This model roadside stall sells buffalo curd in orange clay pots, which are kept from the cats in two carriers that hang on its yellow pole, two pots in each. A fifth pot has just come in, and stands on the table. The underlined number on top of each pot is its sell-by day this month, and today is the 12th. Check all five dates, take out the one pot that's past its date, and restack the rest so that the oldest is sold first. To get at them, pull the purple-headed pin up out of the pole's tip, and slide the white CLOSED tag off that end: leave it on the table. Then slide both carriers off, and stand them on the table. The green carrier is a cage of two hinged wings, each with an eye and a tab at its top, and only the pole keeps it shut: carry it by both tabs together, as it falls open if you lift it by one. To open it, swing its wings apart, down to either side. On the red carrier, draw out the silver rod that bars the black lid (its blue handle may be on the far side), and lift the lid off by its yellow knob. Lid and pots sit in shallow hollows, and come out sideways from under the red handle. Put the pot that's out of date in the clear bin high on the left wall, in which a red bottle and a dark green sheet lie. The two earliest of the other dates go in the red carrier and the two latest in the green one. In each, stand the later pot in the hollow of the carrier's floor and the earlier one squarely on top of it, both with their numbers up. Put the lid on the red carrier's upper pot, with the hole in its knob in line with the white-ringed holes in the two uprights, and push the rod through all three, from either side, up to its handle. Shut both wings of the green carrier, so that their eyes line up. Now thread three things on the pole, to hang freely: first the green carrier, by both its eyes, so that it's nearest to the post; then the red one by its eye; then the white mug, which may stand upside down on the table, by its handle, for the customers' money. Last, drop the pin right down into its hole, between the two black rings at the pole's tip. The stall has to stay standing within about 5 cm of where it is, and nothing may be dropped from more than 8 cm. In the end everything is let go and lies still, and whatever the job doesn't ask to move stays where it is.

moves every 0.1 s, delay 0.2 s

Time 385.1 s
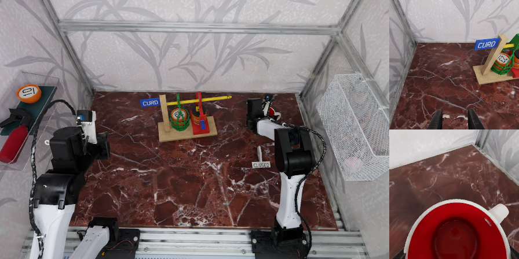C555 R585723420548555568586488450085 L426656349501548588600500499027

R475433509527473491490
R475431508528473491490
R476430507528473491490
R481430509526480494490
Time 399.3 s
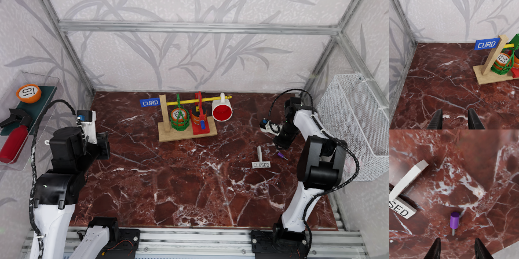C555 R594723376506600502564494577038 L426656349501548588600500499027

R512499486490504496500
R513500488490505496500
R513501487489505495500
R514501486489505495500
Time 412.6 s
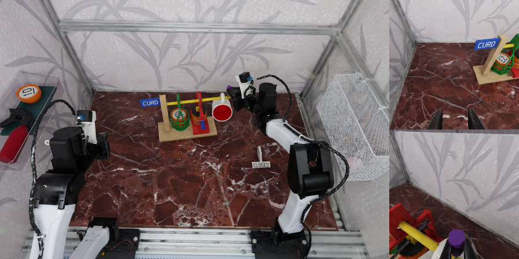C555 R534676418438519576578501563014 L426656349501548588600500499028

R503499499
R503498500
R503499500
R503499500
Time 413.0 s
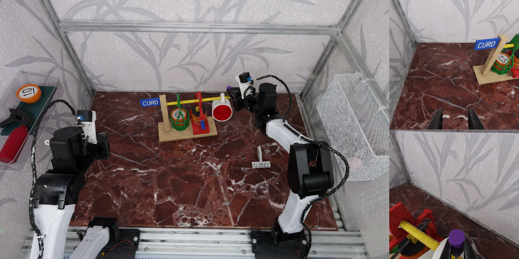C555 R534676418438520576577501563014 L426656349501548588600500499028

R502499500
R502498500
R502498500
R502498500
R502498500
R501499500
R501499499
hold
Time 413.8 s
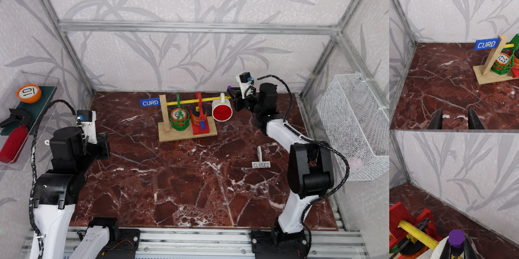C555 R535676418438520576577501563014 L426656349501548588600500499028

hold
hold
hold
hold
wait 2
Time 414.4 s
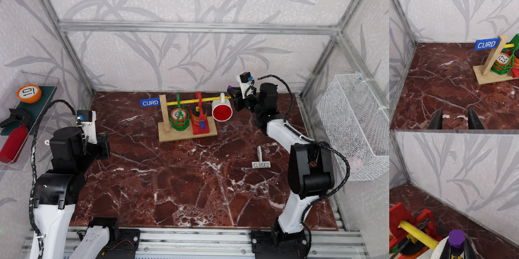C555 R535676418438519576578501563014 L426656349501548588600500499028

R500503501
R500505502499501499490
R500508502
R500510503498501499490
R500513503
R500514503497501499490
R500514503497501499490
R500513504
R500513504
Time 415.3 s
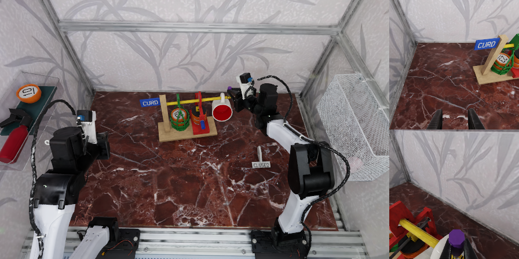C555 R535676417438520576578502563014 L426656349501548588600500499028

R500513504
R500512504
R500512504
R500512504
R500512504
R499511503
R499508502
R499503501
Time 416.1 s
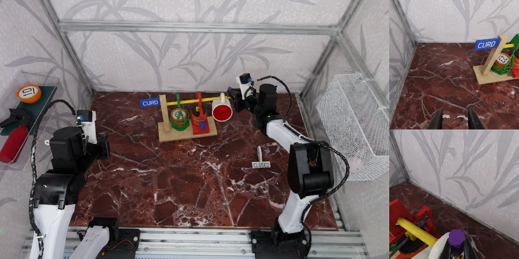C555 R535679418439521576578502562014 L426656349501548588600500499028

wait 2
R499503500
R499506501499500500490
R499509501
R500509501498500500490
R500508501
R500508501
R500508501
R500508501
R500508501
R500508501
R500507501
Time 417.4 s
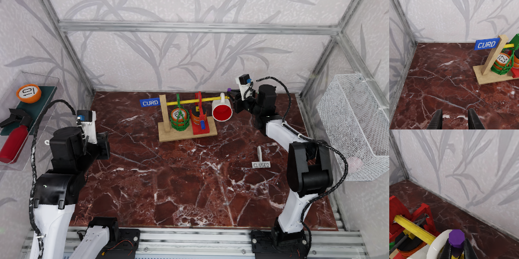C555 R535680418438522576578503563014 L426656349501548588600500499028

R500506501
R501505501
R501505501
R501505501
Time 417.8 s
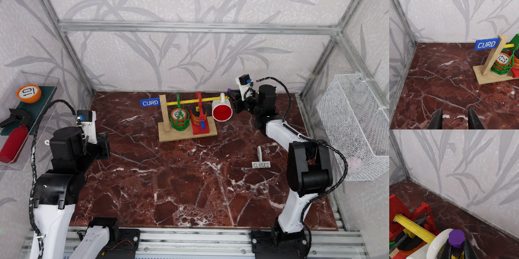C555 R535680418438522575578503563014 L426656349501548588600500499028

R501505501
R501505501
R501505501
R501505501
R501505501
R501505501
R501505501499501499514
R501505501499501499512
R501505501499501500510
R500495498
R499492497
R499492497
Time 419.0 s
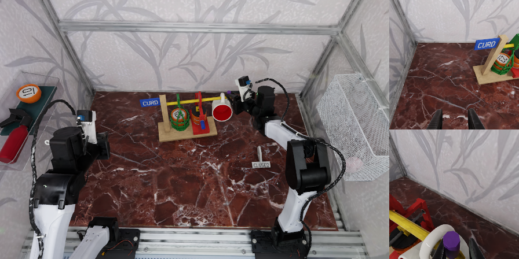C555 R536684419439524576579504562025 L426656349501548588600500499028

R503488492
R507485488
R514478481
R517468476
R519461474503498500500
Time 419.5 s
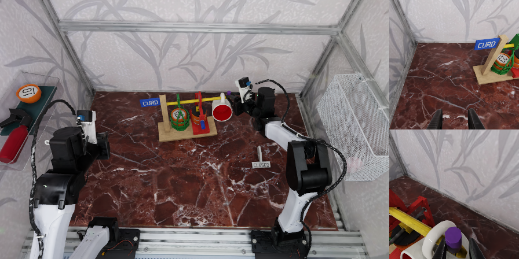C555 R536685417440526575579505561025 L426656349501548588600500499028

R518458474505497501500
R510468481504497500500
R503481487503497500500
R499489493502497500500
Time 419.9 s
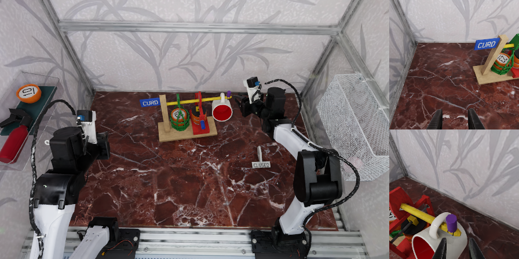C555 R543676410441525577580504560025 L426656349501548588600500499028

R498490495502497501500
R498488495503497501500
R498487496503497501500
R499487496503498501500
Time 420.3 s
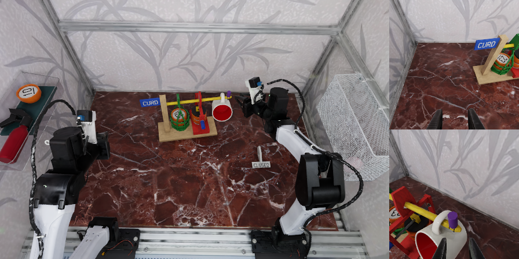C555 R543676410440526576579504561025 L426656349501548588600500499028

R500488497503498500500
R501489498
R501493500
R500497501
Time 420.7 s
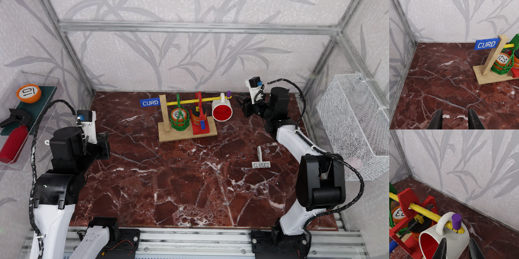C555 R542674408438524575578504563025 L426656349501548588600500499028

R500498502
R500498502
R500497502
R500497502
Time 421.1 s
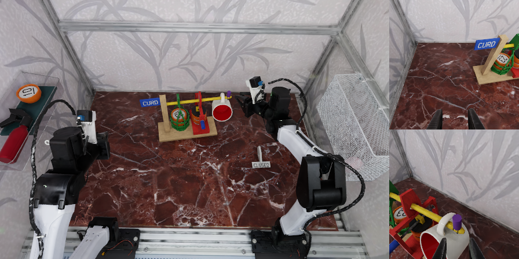C555 R542674408438524575578503563025 L426656349501548588600500499028

R500498502
hold
hold
hold
hold
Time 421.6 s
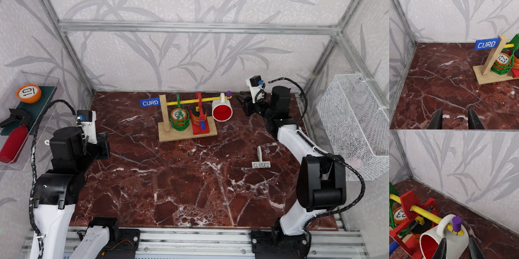C555 R542673409438524575578503563025 L426656349501548588600500499028

hold
hold
hold
hold
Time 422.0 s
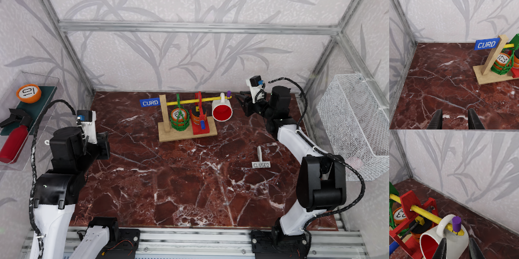C555 R542673409438524575578503563025 L426656349501548588600500499028

hold
hold
hold
hold
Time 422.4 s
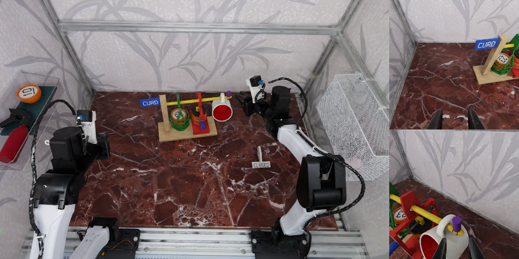C555 R542673409438524575578503563025 L426656349501548588600500499028

hold
hold
hold
hold
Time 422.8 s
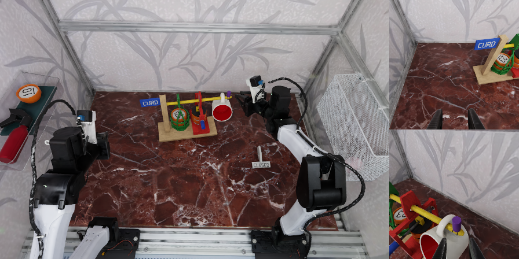C555 R542673409438524575578503563025 L426656349501548588600500499028

done
